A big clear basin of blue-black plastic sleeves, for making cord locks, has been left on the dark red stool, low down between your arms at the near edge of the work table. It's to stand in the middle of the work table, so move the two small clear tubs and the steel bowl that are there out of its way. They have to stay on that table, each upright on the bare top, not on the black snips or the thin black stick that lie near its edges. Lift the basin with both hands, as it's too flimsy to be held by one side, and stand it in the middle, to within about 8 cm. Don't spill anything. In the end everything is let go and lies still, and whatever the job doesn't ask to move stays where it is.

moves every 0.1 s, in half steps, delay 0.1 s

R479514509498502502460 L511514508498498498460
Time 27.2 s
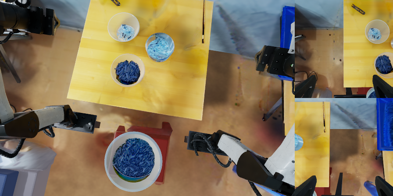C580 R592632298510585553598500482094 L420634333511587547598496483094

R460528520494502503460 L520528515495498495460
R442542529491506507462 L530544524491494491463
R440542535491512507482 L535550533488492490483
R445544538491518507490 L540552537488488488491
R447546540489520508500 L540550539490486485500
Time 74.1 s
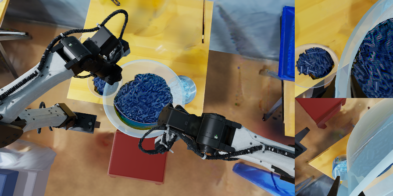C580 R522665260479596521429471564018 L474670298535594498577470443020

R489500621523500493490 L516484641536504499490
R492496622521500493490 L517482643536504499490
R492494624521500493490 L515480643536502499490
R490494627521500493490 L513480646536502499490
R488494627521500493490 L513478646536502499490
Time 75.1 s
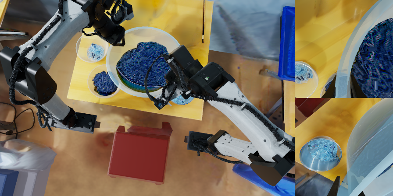C580 R522666295481596521431472567018 L476671335537593494574467441019

R491498635521500495490 L512480654538502500490
R491502635521500495490 L510484654538502500490
R491514631521500495490 L510496650538502500490
R493524630521500495490 L509506648538500500490
R491544621521498495490 L508526636538500500490
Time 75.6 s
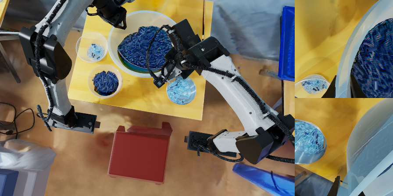C580 R523667310482596521432472568018 L478673350537593493573467440019

R492556614523498495490 L509538630540500500490
R492566598523498495490 L508546614540500500490
R495566588525500494490 L512544607544500500490
R497564579527500494490 L515540601546500499490
R496558571525500492490 L514538593544502500490
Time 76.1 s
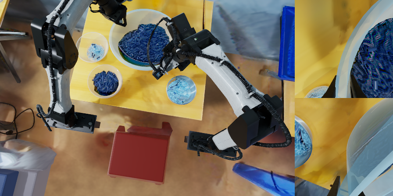C580 R522677318481596519432473568018 L477684358537593491573465441019

R496552569525500492490 L515532589544502500490
R496546567525500492490 L515526587544502500490
R497542563525502494490 L514522585545502502490
R499536561525502494490 L514516585545502502490
R499534561525502494490 L514514585545502502490
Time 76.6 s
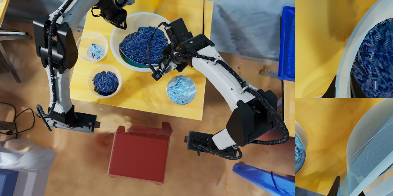C580 R522684319480596519431473567018 L476690359537593492573466441019

R499534561525502492490 L514514583545500502490
R499534561525502492490 L512516583543500502490
R499530561523502493490 L512514583543500502490
R500528559523502493490 L512510581543500502490
R500528559523502493490 L512510579541500502490
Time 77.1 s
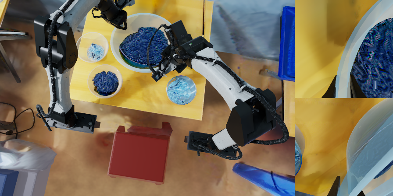C580 R522686319480596520431472567018 L477692360538592493573465441019

R500528559523502493490 L511510577541500504490
R500526557521504493490 L511508577541500504490
R500526557521504493540 L511508575539500504540
R500526557521504493540 L508508572539500504540
R502524552519504493540 L512504569535496503540
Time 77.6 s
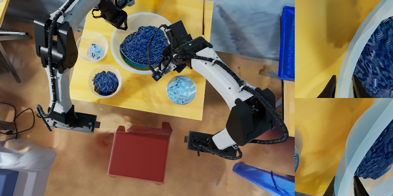C580 R522687321481596522431471566041 L475694361535593495572469437042

R496516539516504496513 L524490567529492494511
R497510523510502497507 L529482562527490488506
R496506513506502499500 L528480555520490485500
R495502505 L525482545518492485500
R496502499 L521484535514494488500
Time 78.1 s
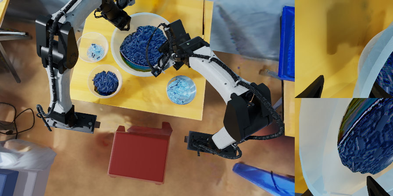C580 R523689327484594530431467564067 L475696365531595503573478435068

R497502496 L518486528511496490500
R499504494 L514486524509498491500
R499502494 L511488521507498493500
R499502496 L506490515505500495500
L503496510
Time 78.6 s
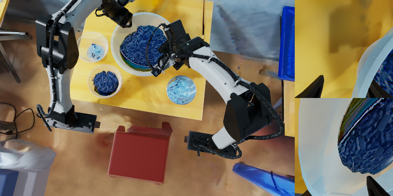C580 R523690327484594530431467564067 L478694368535593508573478435068

L499500504
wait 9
R508494489 L499490492
R515486480 L500476486
R520462469 L491454483
R521432463 L481432481
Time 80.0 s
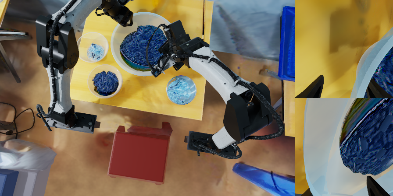C580 R523690326484594529431468565067 L478693369536593509573478435068

R519394461504498501527 L470402476498500500526
R518374459505498503527 L462382463496500503526
R515370465504498501514 L459368453496500503513
R515376465 L462360445
R514414470 L470390444492502503500
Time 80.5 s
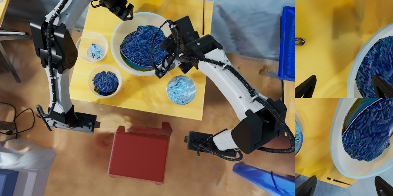C580 R525672322483593531431466564093 L477678371537592513573480435093

R514450474 L474426447492502503500
R513474478 L474462447488500504500
R508478485 L477476451488500504500
R504476489 L478474457490500503500
R503474493505500503500 L480474458492500503500
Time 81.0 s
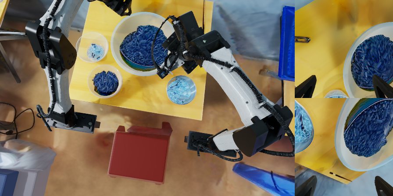C580 R527668319485595528431469565093 L476672369537592512573480434093

R502476498507500503500 L481476464492500503500
R500486502 L488482473
R498496502 L494494485
R499502504 L497504494
R499502504 L500506500
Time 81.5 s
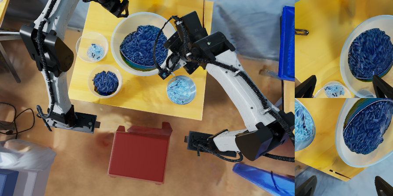C580 R527665318484594531431467564093 L473668365536593510573479435093

R499502504 L502504502
R498502502 L503504504
L503504504
L503504504
L503504504
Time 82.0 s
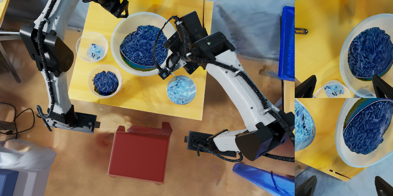C580 R527665318484594531431467564093 L473668364536593509573478435093

L503504504
L502504502
L502504502
hold
hold
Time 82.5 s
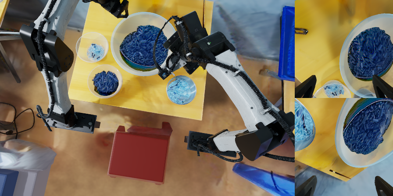C580 R527665318484594531431467564093 L473668364536593509573478435093

hold
hold
hold
hold
hold
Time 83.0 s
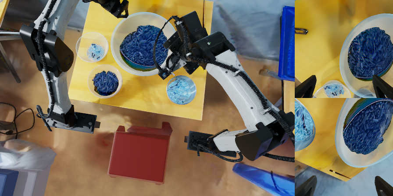C580 R527665318484594531431467564093 L473668364536593509573478435093

done
